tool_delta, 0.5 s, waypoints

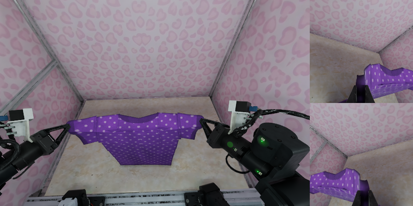R 159 363 243, -45 27 85, 78 57 24, 11. L -306 368 228, 39 28 88, 80 -57 -17, 11. Camera 832, -1 74 67, 100 2 0

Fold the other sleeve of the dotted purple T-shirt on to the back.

R496505502499499501489 L497499500500499500489
